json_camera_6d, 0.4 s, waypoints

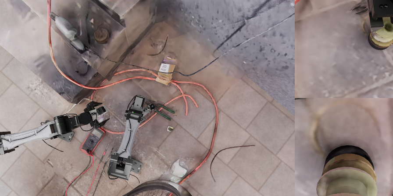R -62 102 1130, 0 7 100, 47 88 -6, 57. L -240 76 1011, 63 -24 74, 43 90 -7, 91. Camera 1205, 0 -8 -100
{"right": {"position": [-0.062, 0.102, 1.130], "rotation": [0.884, -0.467, 0.029, 0.468, 0.881, -0.065], "gripper": 0.057}, "left": {"position": [-0.240, 0.076, 1.011], "rotation": [0.651, -0.360, -0.668, 0.428, 0.901, -0.068], "gripper": 0.091}}

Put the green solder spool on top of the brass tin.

{"right": {"position": [-0.062, 0.106, 1.142], "rotation": [0.884, -0.466, 0.047, 0.468, 0.880, -0.082], "gripper": 0.042}, "left": {"position": [-0.240, 0.076, 1.011], "rotation": [0.652, -0.361, -0.667, 0.428, 0.901, -0.068], "gripper": 0.092}}
